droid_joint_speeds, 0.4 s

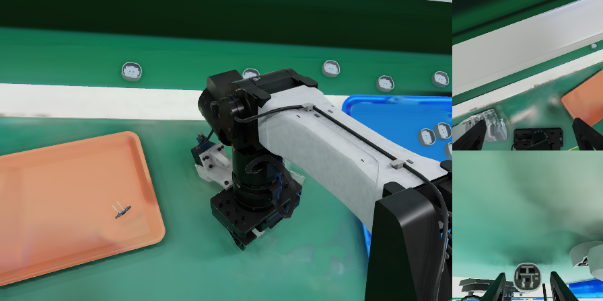R joints 38 112 71 -73 7 -13, 203 -177 23, -26 -35 -90, 79 -61 1, 49. L joints 22 62 90 -92 11 20, 189 353 302, 47 -1 -88, 0 -100 1, 95. Camera 0 1 705, 40 -15 -90, 25 -93 26

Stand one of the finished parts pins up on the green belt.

[0.00, 0.00, -0.01, 0.00, 0.00, 0.00, 0.49, 0.00, 0.00, 0.00, 0.00, 0.00, 0.00, 0.00]
